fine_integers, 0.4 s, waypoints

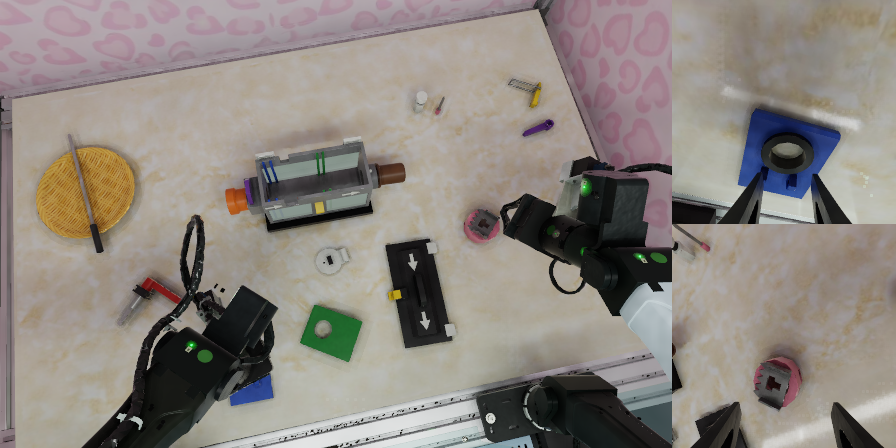R 290 -338 97, 53 3 -85, -48 -81 -33, 64. L 159 150 42, -4 0 -100, 27 -96 -1, 34. Camera 156 3 767, 27 -6 -96, -21 -98 0
28982,-33797,9726,-27079,8612,-7604,6392,15858,14997,4159,-31091,-4241,675,3388

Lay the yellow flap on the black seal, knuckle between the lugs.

29743,-39441,8993,-26154,14382,-7691,6420,15842,15011,4159,-31087,-4241,679,3332
